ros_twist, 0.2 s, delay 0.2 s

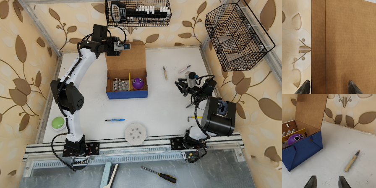R 339 -280 137, 70 70 -15, 69 -72 -9, 30. L 529 59 259, 61 -50 -61, -69 3 -72, 53. Camera -141 -33 889, 48 -2 -88, -6 -100 -1

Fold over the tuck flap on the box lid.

right_twist: {linear: {x: 0.015, y: 0.014, z: -0.007}, angular: {x: -0.01, y: -0.06, z: 0.17}}
right_gripper: {position: 0.030}
left_twist: {linear: {x: -0.002, y: -0.002, z: 0.001}, angular: {x: 0.00, y: -0.01, z: -0.01}}
left_gripper: {position: 0.054}
